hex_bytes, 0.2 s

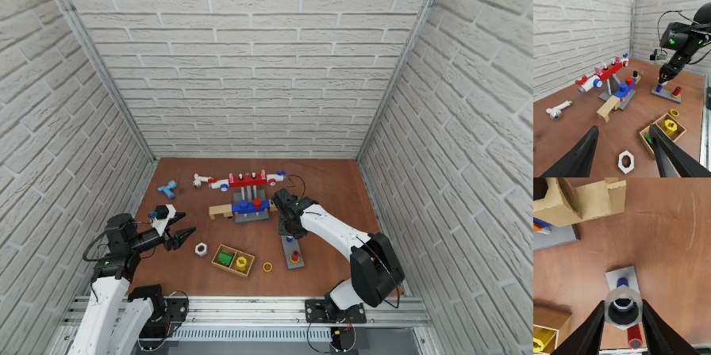R 93 789 395, 2 97 24, 100 0 -8, 43. L -269 662 359, 73 28 63, 65 1 -76, 64. Camera 889, 0 77 64, 100 0 0

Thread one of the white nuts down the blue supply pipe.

7FD7F882A800800800FFF800800800800800800472
